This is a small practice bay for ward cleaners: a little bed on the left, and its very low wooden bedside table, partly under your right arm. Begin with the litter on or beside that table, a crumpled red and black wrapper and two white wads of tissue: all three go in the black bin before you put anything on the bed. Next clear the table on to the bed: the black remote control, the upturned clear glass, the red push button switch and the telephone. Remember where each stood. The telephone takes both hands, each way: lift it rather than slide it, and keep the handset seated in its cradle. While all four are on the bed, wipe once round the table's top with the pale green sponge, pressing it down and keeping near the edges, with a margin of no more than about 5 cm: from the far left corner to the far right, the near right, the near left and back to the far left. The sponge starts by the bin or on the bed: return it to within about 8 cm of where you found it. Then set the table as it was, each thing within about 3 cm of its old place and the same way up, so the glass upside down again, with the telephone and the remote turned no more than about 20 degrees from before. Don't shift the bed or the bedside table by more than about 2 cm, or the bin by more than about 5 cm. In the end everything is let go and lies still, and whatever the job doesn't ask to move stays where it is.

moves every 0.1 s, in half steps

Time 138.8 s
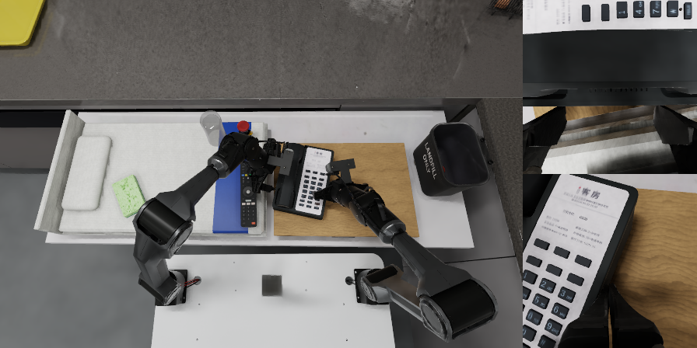C571 R544715319480585550597510521000 L503716329537593503474513404095

R458490530512490507500 L580424474513506472500
R472504518503494503500 L560434486513504478500
R482512509498496501500 L546438494512502482500
R492522502493498498500 L529444500513502486500
R499524498491498496500 L518448505513502488500
R508528492488500495500 L507450511512500491500
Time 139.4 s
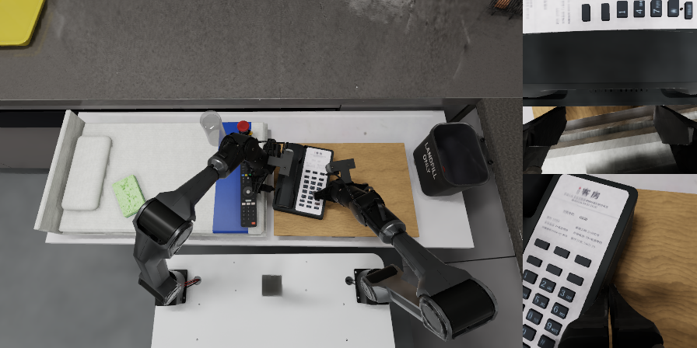C571 R544716319480584550597510521000 L503716329537593503475513404095

R514520492491500496500 L501442512514500490500
R520512490493498498500 L493434512514500490500
R523494494495498497500 L488416516516500489500
R526482495495500497500 L486396516520500488500
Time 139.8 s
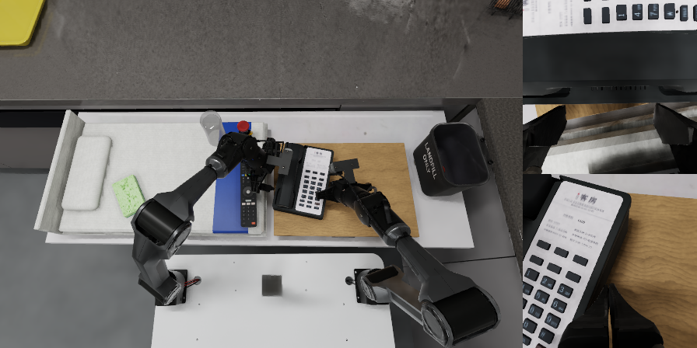C571 R546713319479583551597511522000 L502714329538592504474514404095

R524472496495500497500 L484386519518500489500
R520462497 L484384517518500489500
R513470496493500498500 L485398512516500491500
R510482497493500498500 L486412510515500494500
